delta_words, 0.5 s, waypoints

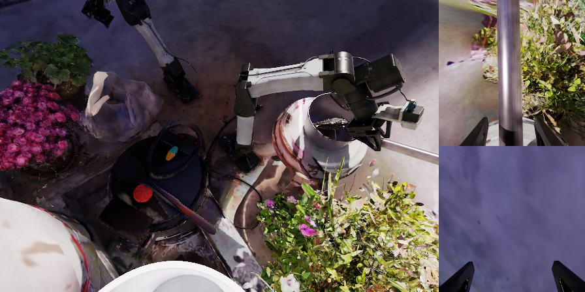R -621 811 1131, -38 88 29, 86 45 -24, 86. L 436 563 300, 59 59 -55, -69 1 -73, 52. Camera 943, 0 89 45, 100 0 0

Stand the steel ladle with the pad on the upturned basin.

R right 0 tipaway 0 close 1 L left 8 up 29 away 4 cw 1 tipleft 2 open 1
